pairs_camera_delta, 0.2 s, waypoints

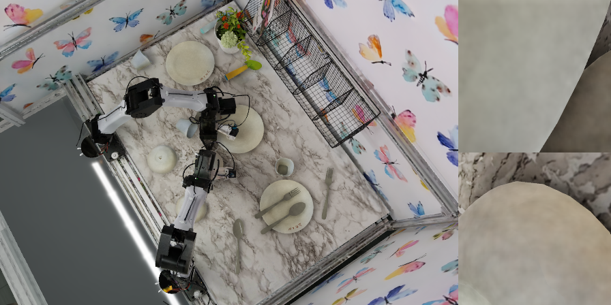R -89 58 1417, 1 -20 98, -4 98 20, 93. L -79 -20 1479, -1 83 55, 0 55 -83, 0. Camera 1445, 0 -23 -97

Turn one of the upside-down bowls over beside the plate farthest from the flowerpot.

R: position x=+4 y=-46 z=-40 rotation rx=+9.9 ry=+1.2 rz=-0.7 | L: position x=-3 y=+6 z=+2 rotation rx=+0.8 ry=-0.3 rz=+1.2
